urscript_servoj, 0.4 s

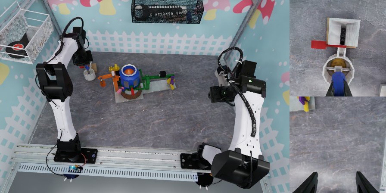R joints -16 62 70 -72 -12 -21, 238 -336 230, 48 7 -87, 14 -99 0, 54. L joints 2 122 115 -65 -6 -17, 484 340 133, 29 11 -95, 35 -94 0, 12. Camera -198 -32 845, 56 2 -83, 5 -100 1
servoj([-0.2783, 1.0771, 1.2301, -1.2497, -0.2060, -0.3728]) # right
rq_move(107) # right
servoj([0.0400, 2.1312, 2.0087, -1.1375, -0.0965, -0.2996]) # left
rq_move(222) # left

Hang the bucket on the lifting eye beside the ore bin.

rq_move(104) # right
servoj([0.0426, 2.1589, 2.0016, -1.1356, -0.0741, -0.2930]) # left
rq_move(255) # left
